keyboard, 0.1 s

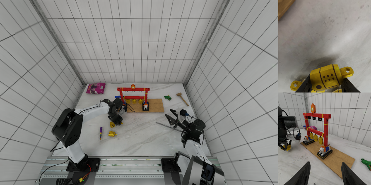R 203 609 323, -67 3 74, 74 0 67, 54. L -178 768 321, 11 99 -7, 75 -13 -65, 51. Camera 794, -1 77 64, 100 1 0

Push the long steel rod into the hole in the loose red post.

L> f1 s1 x17
